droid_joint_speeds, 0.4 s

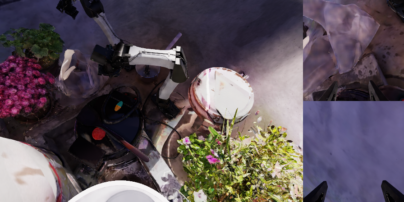R joints -75 124 113 -51 0 70, 134 -747 132, 12 -46 -88, -54 71 -45, 86. L joints -44 77 78 -58 16 73, 205 -35 241, 19 -56 -81, -80 39 -46, 51. Camera 332 528 943, -28 -35 -89, -79 61 0

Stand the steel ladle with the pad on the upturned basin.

[0.00, 0.00, 0.00, 0.00, 0.00, 0.00, 0.10, -0.30, 0.02, -0.06, 0.03, 0.08, -0.08, 0.45]
